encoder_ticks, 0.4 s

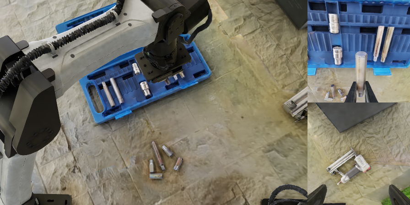R joints -41 90 111 -87 -18 -36, 277 -482 322, 48 -2 -87, -3 -100 1, 94. L joints -46 124 107 -71 1 -72, 300 3 93, 2 -4 -100, 45 -89 4, 13. Camera -1 -2 716, 35 4 -94, 2 -100 -4
1583,3077,3311,1055,1847,1641,94,1528,3459,3266,1243,2054,1224,13

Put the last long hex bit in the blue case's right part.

1583,3077,3311,1055,1847,1641,94,1558,3525,3261,1312,2057,1274,0
